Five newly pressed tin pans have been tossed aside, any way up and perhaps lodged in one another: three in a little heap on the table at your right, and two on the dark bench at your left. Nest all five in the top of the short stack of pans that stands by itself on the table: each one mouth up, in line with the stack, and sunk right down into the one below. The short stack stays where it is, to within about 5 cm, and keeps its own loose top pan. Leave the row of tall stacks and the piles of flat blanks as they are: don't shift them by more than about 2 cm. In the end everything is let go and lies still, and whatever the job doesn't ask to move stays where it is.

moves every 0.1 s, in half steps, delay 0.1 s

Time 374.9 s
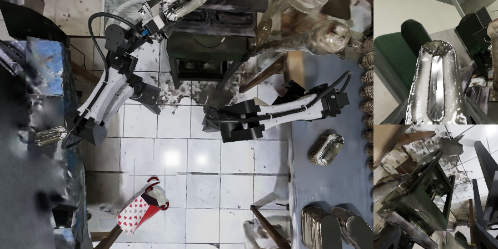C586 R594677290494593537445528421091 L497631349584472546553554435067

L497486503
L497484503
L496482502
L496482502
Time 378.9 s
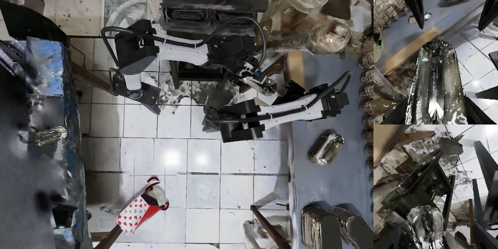C586 R594678290494593537445528421091 L575681308577560477451531419067

L520526480499506507490
L519526479499506507490
L512520484499504504490
L509518487499504504490
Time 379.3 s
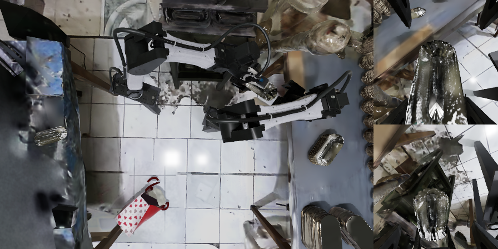C586 R594678290494593537445528421091 L578685306574563476449530420067

L508516488
L509516487499504504490
L508518485499504504490
L508512488
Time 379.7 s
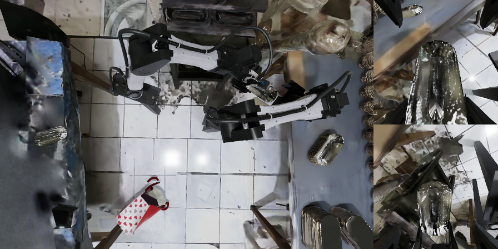C586 R594678290494593537445528421091 L580687304573564476447529420067

L505514488
L506516487497504503490
L506514490
L504508493
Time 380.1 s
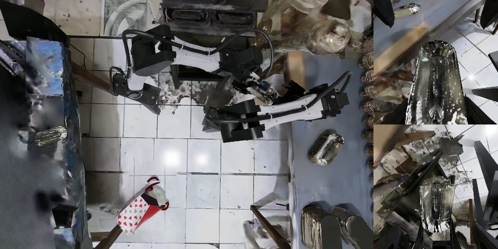C586 R594678290494593537445528421091 L581689303572565475446529421067

L500504494
L500502494
L500504494
L498504493
L498504493
L498504493
L500504494
L498502496
hold
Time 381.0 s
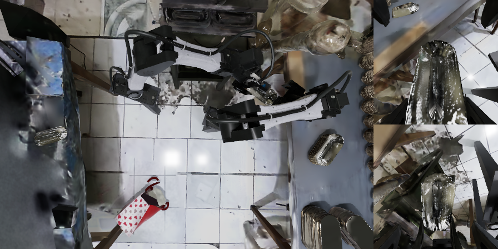C586 R594678290494593537445528421091 L581690303571565474446528421067

hold
hold
hold
hold
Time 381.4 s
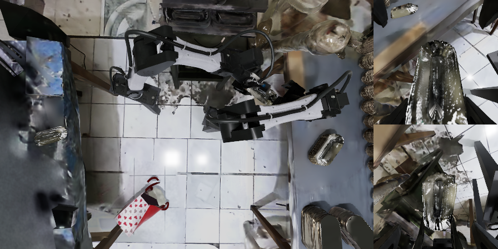C586 R594678290494593537445528421091 L581690303571565474445527421067

R499510501497502500500
R497520503496504502500
R493536507495506503500
R491546510495508503500
R491548513495508503500
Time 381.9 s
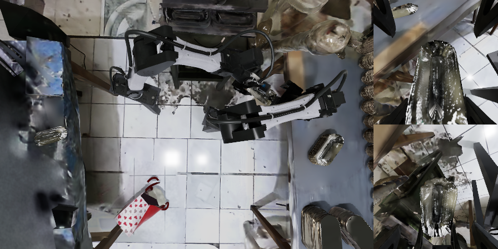C586 R595683291494593536445527421091 L581690303571565474445527421067

R491542513496508502500
R492526509499506501500
R493520507
R496518510
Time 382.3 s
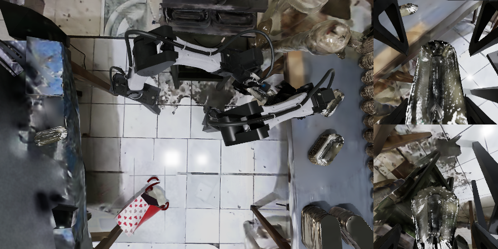C586 R594690292494594534444525421091 L581690302571565474445527421067

R495516509
R493514507
R496514507
R496512507
